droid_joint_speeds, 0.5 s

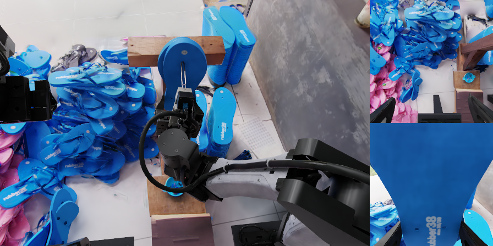R joints 55 100 39 52 61 13, 349 -2 449, 99 -10 -7, -11 -99 -10, 70. L joints 13 77 98 -85 6 11, 271 285 579, 45 0 -89, 1 -100 1, 92. Camera 23 41 951, 46 -9 -88, -10 -99 5

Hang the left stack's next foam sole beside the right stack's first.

[0.00, 0.01, 0.00, 0.00, -0.01, 0.00, 0.00, 0.00, 0.00, 0.00, 0.00, 0.00, 0.00, 0.00]
